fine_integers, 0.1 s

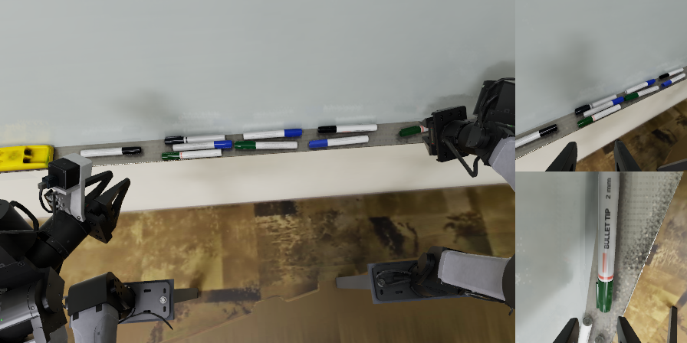R 312 -367 61, 50 9 -86, -85 -15 -51, 33. L 197 252 224, 78 -48 -41, -49 -87 8, 33. Camera 16 21 811, 29 -1 -96, -7 -100 -1
31211,-36702,6123,-20663,17266,-4658,3332,19708,25192,22447,23246,-5459,14587,3299

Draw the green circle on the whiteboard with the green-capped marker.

30823,-36861,5535,-20728,17435,-4546,3278,18950,24039,24186,22176,-7019,15415,3424
